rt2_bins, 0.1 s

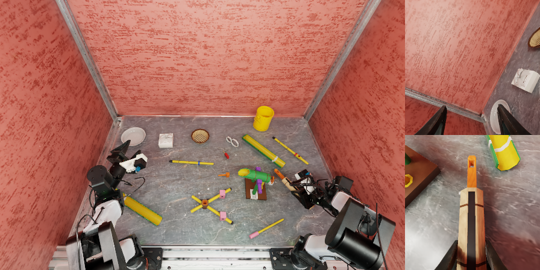R 254 -364 39, 58 36 -73, 52 -85 -1, 28. L 347 330 235, 95 -32 3, -13 -45 -89, 60. Camera -116 61 883, 63 -1 -77, 0 -100 1

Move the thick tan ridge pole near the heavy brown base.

0 128 128 128 127 128 128 255 128 128 128 128 128 128 90
